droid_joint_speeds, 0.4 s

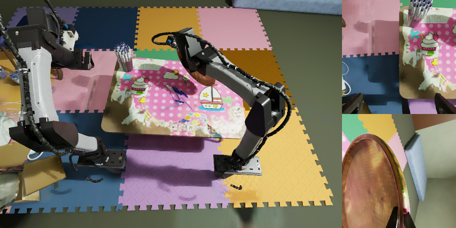R joints 42 100 93 -31 47 -46, 428 -89 289, 89 -18 -43, 36 -32 88, 8. L joints 13 77 99 -84 7 11, 276 356 311, 48 -1 -88, 0 -100 1, 93. Camera -190 -4 832, 46 1 -89, 4 -100 1

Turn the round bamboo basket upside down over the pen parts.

[0.32, -0.02, -0.43, 0.35, 0.40, -0.05, 1.00, 0.00, 0.00, 0.00, 0.00, 0.00, 0.00, 0.00]
